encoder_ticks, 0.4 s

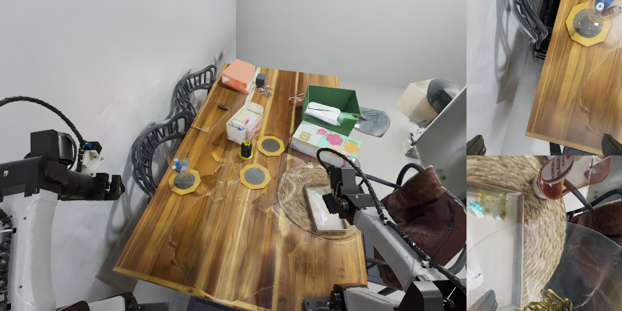R joints 0 71 48 -33 31 -17, 305 -393 146, 48 -51 -72, -1 -82 57, 79. L joints 13 78 98 -85 6 12, 274 353 303, 44 -1 -90, -2 -100 0, 93. Camera -58 12 825, 64 -3 -76, -4 -100 0
2050,2858,2589,1674,2395,1850,79,2192,2931,3158,1086,2118,2188,93

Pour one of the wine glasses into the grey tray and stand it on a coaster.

2029,2823,2576,1684,2407,1831,38,2192,2931,3158,1086,2118,2188,93
